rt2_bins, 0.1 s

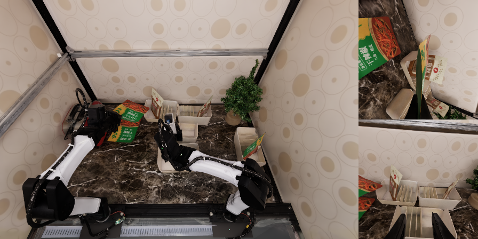R 340 -26 291, 99 -4 -14, -3 -100 8, 36. L 421 261 243, 83 -15 -54, 49 -29 82, 2. Camera -123 -58 889, 63 0 -78, 0 -100 0

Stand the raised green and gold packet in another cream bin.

0 123 133 131 126 128 133 157 127 126 131 129 129 125 255
